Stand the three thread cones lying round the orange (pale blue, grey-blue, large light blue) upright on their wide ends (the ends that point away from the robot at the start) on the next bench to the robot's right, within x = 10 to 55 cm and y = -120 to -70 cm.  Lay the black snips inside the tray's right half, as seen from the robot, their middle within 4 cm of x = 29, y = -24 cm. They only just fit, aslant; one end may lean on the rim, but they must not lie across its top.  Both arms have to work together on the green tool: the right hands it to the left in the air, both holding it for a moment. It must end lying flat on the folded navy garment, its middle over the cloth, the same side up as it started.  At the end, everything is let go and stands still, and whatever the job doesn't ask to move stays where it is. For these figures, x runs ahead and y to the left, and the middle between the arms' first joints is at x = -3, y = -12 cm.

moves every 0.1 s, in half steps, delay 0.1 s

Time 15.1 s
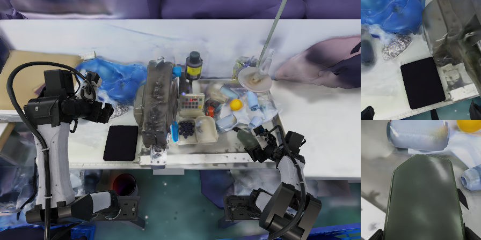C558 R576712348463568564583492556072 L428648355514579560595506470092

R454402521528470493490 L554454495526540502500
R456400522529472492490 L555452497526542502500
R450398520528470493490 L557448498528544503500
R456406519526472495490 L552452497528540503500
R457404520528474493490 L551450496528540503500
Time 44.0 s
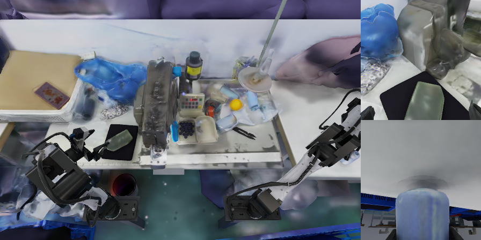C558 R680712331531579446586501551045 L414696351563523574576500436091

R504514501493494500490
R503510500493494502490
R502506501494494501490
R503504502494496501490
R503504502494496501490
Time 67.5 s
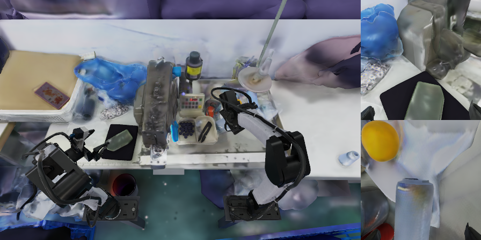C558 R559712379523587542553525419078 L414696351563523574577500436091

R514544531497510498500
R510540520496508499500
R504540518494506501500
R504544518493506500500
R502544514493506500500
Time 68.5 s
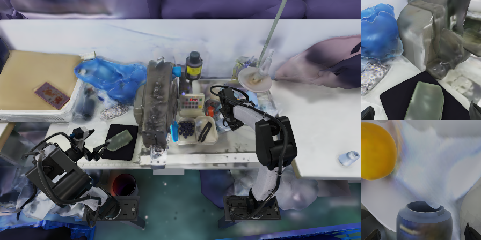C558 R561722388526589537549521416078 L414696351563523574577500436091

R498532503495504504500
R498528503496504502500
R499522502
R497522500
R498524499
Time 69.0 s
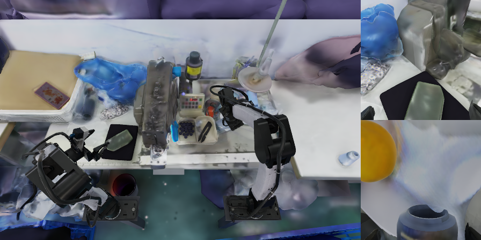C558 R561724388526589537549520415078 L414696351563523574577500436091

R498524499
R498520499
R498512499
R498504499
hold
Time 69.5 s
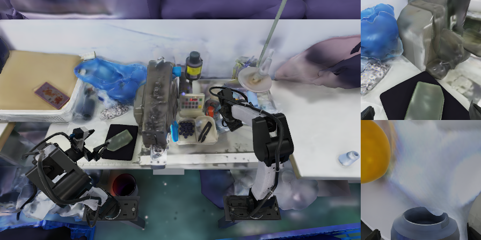C558 R561726388526590535548519414078 L414696351563523574577500436091

hold
R500502500499498502465
R500502500500498500465
R501500498500498500483
R501500498498500499489
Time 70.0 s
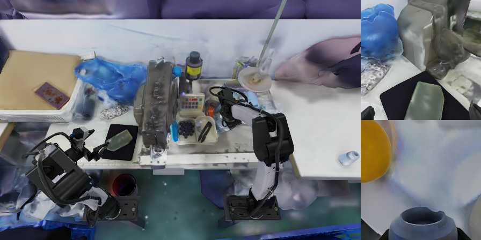C558 R561726389525590535547520414056 L414696351563523574577500436091

R502502497498500499489
R502500497498500499489
R508486476500498497490
R513474452501496496490
R527462430502492494490
R535448427506490492490
R530448450509492494490
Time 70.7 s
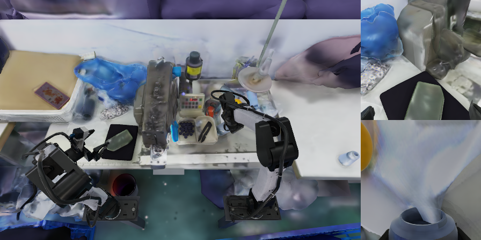C558 R563725381526590534549518415056 L414696351563523574577500436091

R540464457508486496490
R548484456505482496490
R550494450500480497490
R536500469500478500490
R523506490500478503490
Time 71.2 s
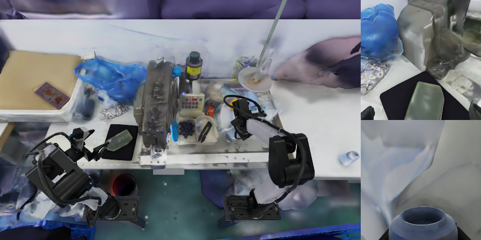C558 R573722372525589538554520418056 L414696351563523574577500436091

R516512495499480502490
R512512494498484503490
R508512493498486503490
R508512493499488502490
R506514492497488500490
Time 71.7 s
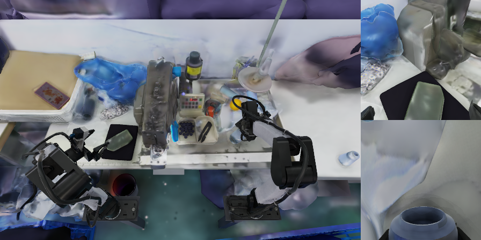C558 R577724372520589540560521422056 L414696351563523574577500436091

R507516490496490502490
R509518492496490502490
R504518491496492502490
R498514489496494502490
R494510491497494500490
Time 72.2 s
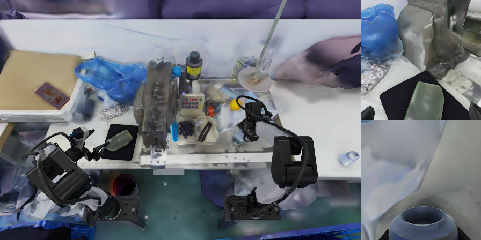C558 R579725372518590540562521425056 L414696351563523574577500436091

R496508492
R496508492
R497508490
R498506493
R497502498
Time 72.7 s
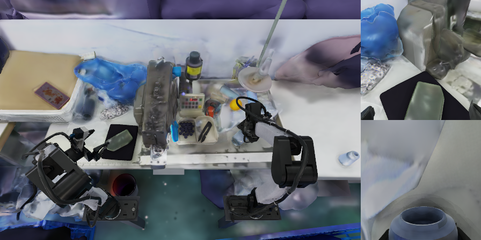C558 R579726371518590539564520425056 L414696351563523574577500436091

hold
hold
R498500499500500500527
R498500499500500500527
R498500499500500500517
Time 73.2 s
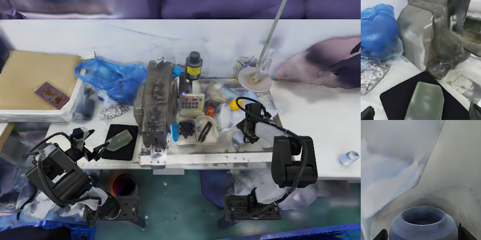C558 R579726371517590539564520426073 L414696351563523574577500436091

hold
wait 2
R490498490506504489500
R480498483510506477500
R478496476513508470500
R489486482517512468500
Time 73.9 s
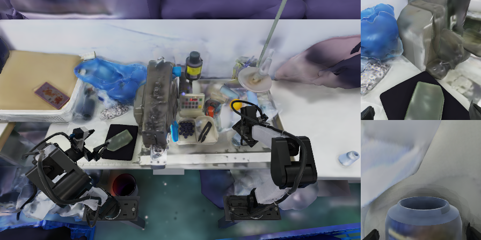C558 R575728369521589541566517427081 L414696351563523574577500436091

R501482486516516469500
R509482492512516477500
R510482497513514480500
R508482496514512481500
R500484493513510480500
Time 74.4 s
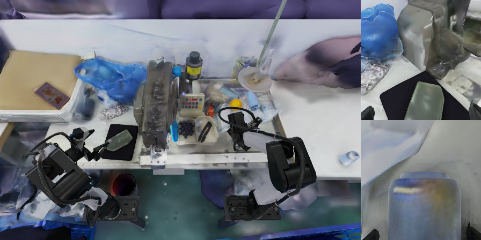C558 R573728366535582545567512426081 L414696351563523574577500436091

R500486490513510480500
R500484493513512480500
R506486495512510484500
R511488498508510489500
R513492500506508492500
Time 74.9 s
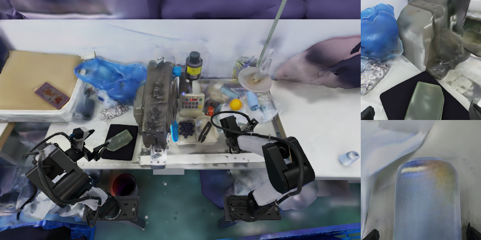C558 R571727365543577548567509426081 L414696351563523574577500436091

R510492500505506494500
R507492500504506495500
R507494500504506495500
R504494501502504497500
R503496500
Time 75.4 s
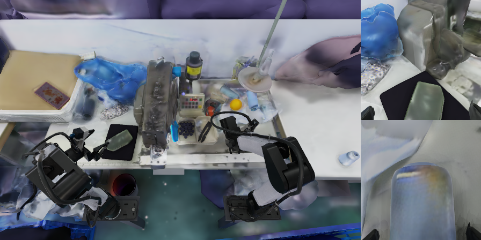C558 R572727365546575548565509424081 L414696351563523574577500436091

hold
hold
hold
hold
hold
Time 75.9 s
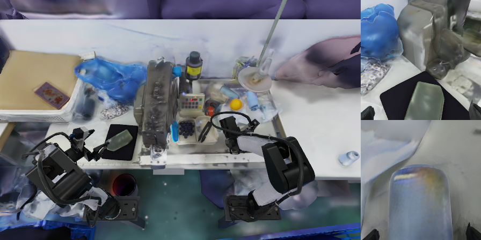C558 R572727364547574548564509424081 L414696351563523574577500436091

hold
R498498503500500500461
R498498503500500500461
R499498504502500501481
R499498504502500501489
R499498504502500501489
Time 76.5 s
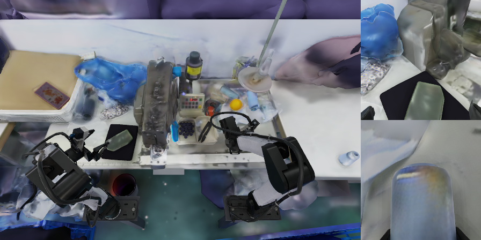C558 R572727364547574548564508424054 L414696351563523574577500436091

R499498504502500501489
R500476513506500502490
R504452521511500506490
R522442514502494504490
R539436505492488504490
R554446488477480500490
R554456478470472500490
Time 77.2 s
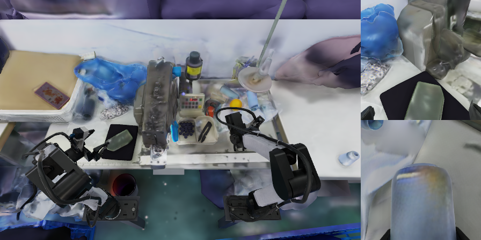C558 R577720364546577545565507424054 L414696351563523574577500436091

R551462476464466501490
R548464476463462502490
R547468478465460503490
R544470478466460505490
R550464477465458506490
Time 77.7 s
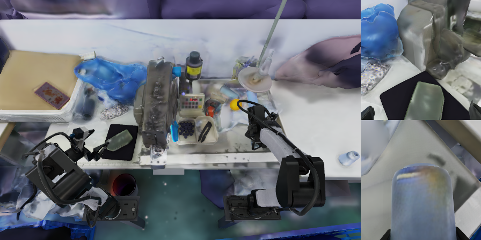C558 R590715355540588528574487434054 L414696351563523574577500436091

R554458481465458506490
R561456486465456506490
R561464486462456507490
R562474484460456507490
R563476483461456508490
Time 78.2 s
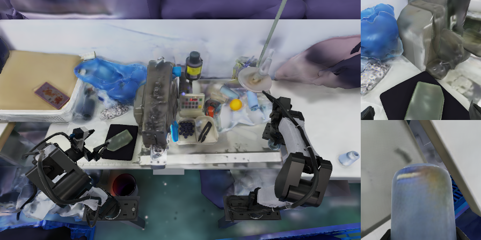C558 R603707349533594509585475455054 L414696351563523574577500436091

R566478485461458508490
R568480483461458508490
R569484482461458508490
R574484478461460508490
R578484476460460507490
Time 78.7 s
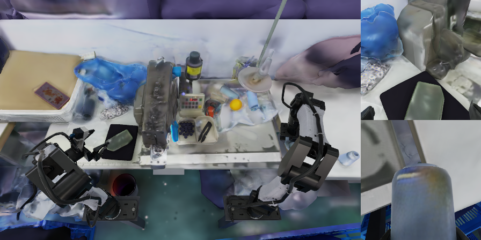C558 R617702344527596489594472481054 L414696351563523574577500436091

R579486475458462506490
R579490472458462506490
R582492471458462506490
R582494471456462505490
R583494470455462506490
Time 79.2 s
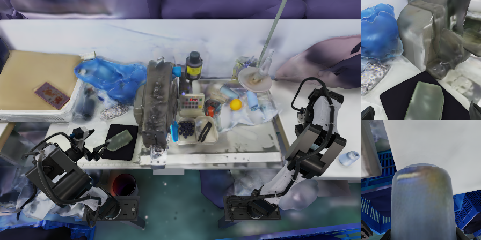C558 R632700339527591469596474507054 L414696351563523574577500436091

R580498470452464507490
R581500469452464507490
R577504468452464507490
R574504468452466507490
R551502476465474506490
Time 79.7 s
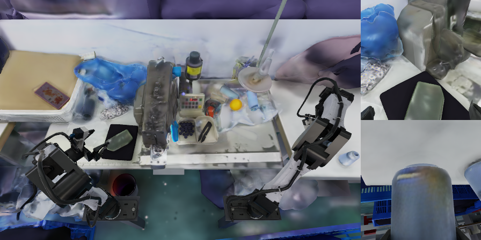C558 R647700335531581451593484533054 L414696351563523574577500436091

R544508478465476506490
R540510480461474508490
R532512481467480507490
R523520482474484505490
R515520486482490504490
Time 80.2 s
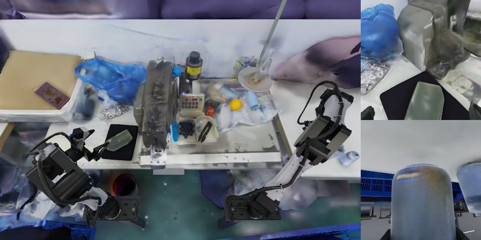C558 R654702333537572441588494548054 L414696351563523574577500436091

R511522486484492505490
R505530484482494507490
R502534484484494508490
R502534484485494506490
R501532486485494506490
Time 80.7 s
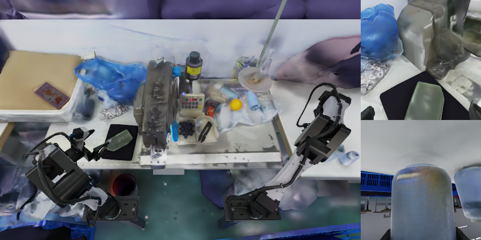C558 R656704333539569439586496551054 L414696351563523574577500436091

R499530484484494508490
R499526484485496506490
R498522486488496506490
R497518488490496507490
R497516488490498507490
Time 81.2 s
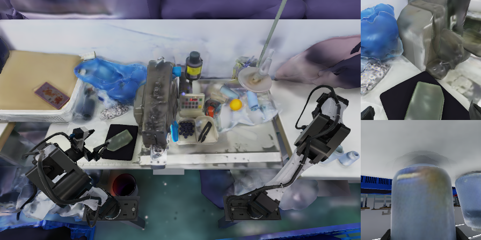C558 R657707332540567438585498552054 L414696351563523574577500436091

R497514488491498506490
R497514488491498506490
R497512488491498506490
R499508492495498504490
R499504494
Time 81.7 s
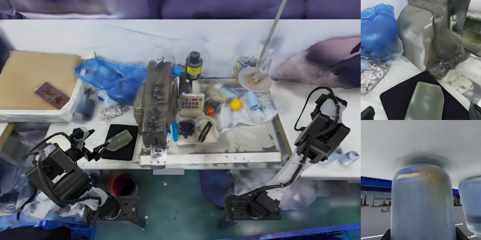C558 R656708331540566436585501553054 L414696351563523574577500436091

hold
hold
hold
R503498500500500500535
R503498500500500500535
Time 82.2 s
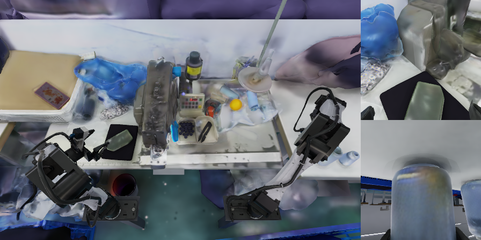C558 R656709331539565435584502554061 L414696351563523574577500436091

R500500500500502500521
hold
hold
hold
R484496515510498500500
R470490530517496500500
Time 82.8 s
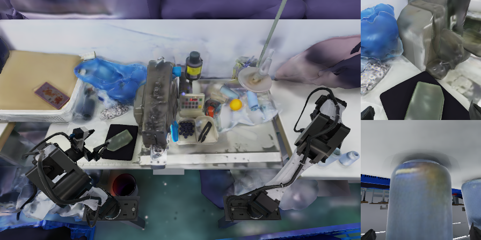C558 R656708330540565435584503554088 L414696351563523574577500436091

R453494545529496502500
R443492559539496505500
R437488567549498505500
R434490568554498505500
R429494564557500508500
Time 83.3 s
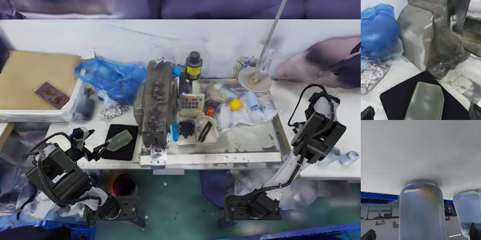C558 R650710339540575447583495556088 L414696351563523574577500436091

R426496562556500509500
R425494559556500512500
R425494559556500512500
R419494557558500513500
R413492559559498512500
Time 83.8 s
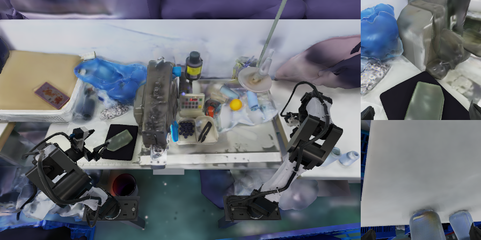C558 R639713350539589475583478552088 L414696351563523574577500436091

R408492558559498515491
R408490558559498515491
R409492557559498515488
R408492556558498516493
R407492553558496516490
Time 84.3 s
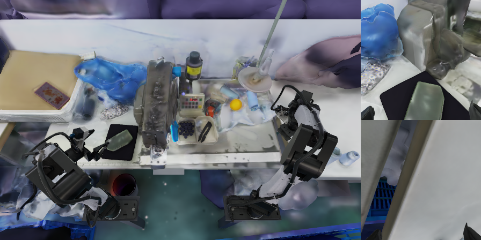C558 R626714361537592510582462543075 L414696351563523574577500436091

R409492551557496518493
R408492548555496517492
R411492548555496517495
R411494548554496518500
R413494549553496520500
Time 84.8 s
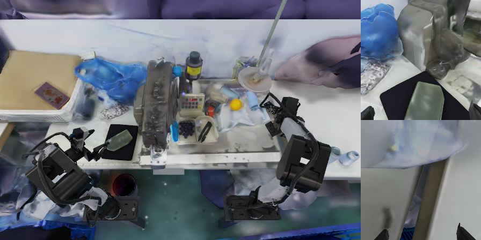C558 R613716373534583544583451529063 L414696351563523574577500436091

R413498555551498519500
R419502554548498519500
R433504539534498518500
R449518531522500517500
R459524531516500515500
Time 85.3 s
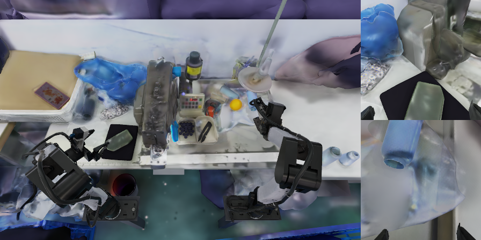C558 R601715385529566569585448513063 L414696351563523574577500436091

R463524529513500512500
R468520523512500511500
R471514518510500510500
R476512515508500509500
R478510513507500508500
